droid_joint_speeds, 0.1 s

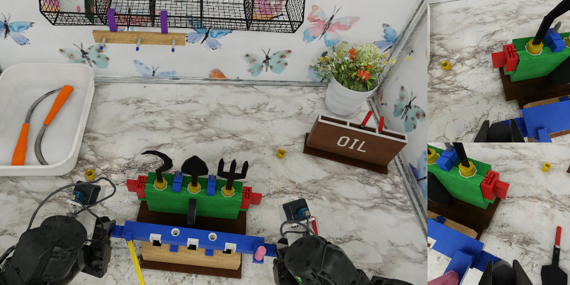R joints 52 46 30 -36 24 27, 191 -170 125, 68 20 -71, 28 -96 0, 22. L joints -45 51 26 -15 -20 -18, 233 153 126, 75 -26 -61, -32 -95 1, 21. Camera 1 -4 698, 59 -7 -80, -3 -100 6

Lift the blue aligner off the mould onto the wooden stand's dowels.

[-0.01, 0.02, -0.04, 0.08, 0.00, -0.04, 1.00, 0.03, 0.01, -0.03, 0.07, 0.01, 0.04, 1.00]
